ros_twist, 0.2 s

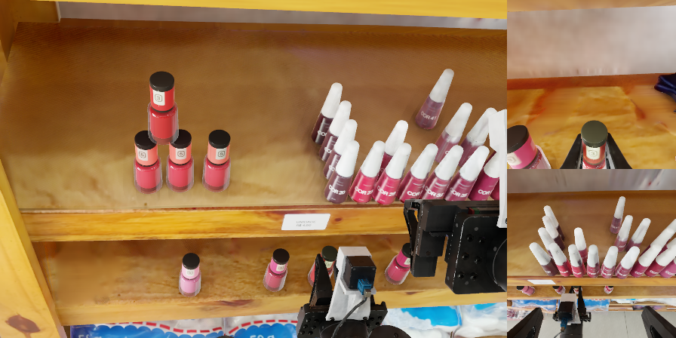R 276 -270 307, 84 2 -54, 1 -100 -1, 94. L 365 -215 59, 100 -1 -7, -1 -100 -2, 21. Camera 0 -7 704, 63 -15 -77, -10 -99 11

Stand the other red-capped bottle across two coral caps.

right_twist: {linear: {x: 0.000, y: 0.000, z: 0.000}, angular: {x: 0.00, y: 0.00, z: 0.00}}
right_gripper: {position: 0.095}
left_twist: {linear: {x: -0.022, y: 0.001, z: 0.053}, angular: {x: 0.02, y: -0.02, z: -0.01}}
left_gripper: {position: 0.015}
